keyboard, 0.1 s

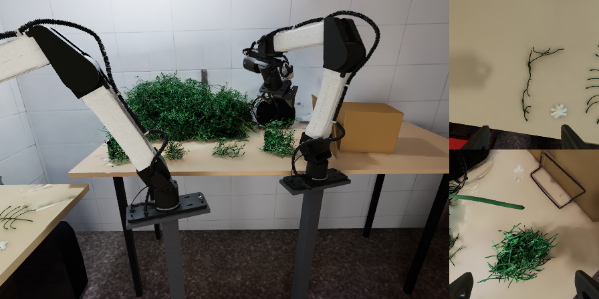R 214 205 975, 40 79 46, 75 0 -66, 93. L -606 295 413, -39 92 -5, -17 -2 99, 65. Camera 471, 0 38 93, 100 1 0

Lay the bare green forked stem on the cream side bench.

-
